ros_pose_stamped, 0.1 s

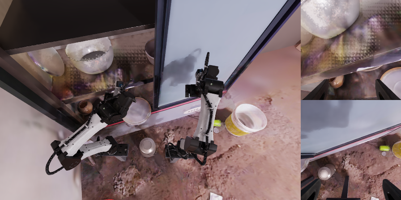R 272 -275 760, 49 -2 -87, -1 -100 1, 94. L 249 198 763, 84 44 -33, 25 -84 -48, 69. Camera -173 -33 1393, 52 2 -85, 3 -100 0
right_pose: {position: {x: 0.2717, y: -0.2753, z: 0.7596}, orientation: {x: 0.967, y: -0.002, z: 0.256, w: 0.007}}
right_gripper: {position: 0.0939}
left_pose: {position: {x: 0.2495, y: 0.1980, z: 0.7634}, orientation: {x: -0.815, y: 0.019, z: -0.506, w: 0.281}}
left_gripper: {position: 0.0693}

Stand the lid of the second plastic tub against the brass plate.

right_pose: {position: {x: 0.2716, y: -0.2752, z: 0.7598}, orientation: {x: 0.967, y: -0.002, z: 0.256, w: 0.007}}
right_gripper: {position: 0.0940}
left_pose: {position: {x: 0.2402, y: 0.1933, z: 0.7339}, orientation: {x: -0.809, y: 0.058, z: -0.479, w: 0.336}}
left_gripper: {position: 0.0700}
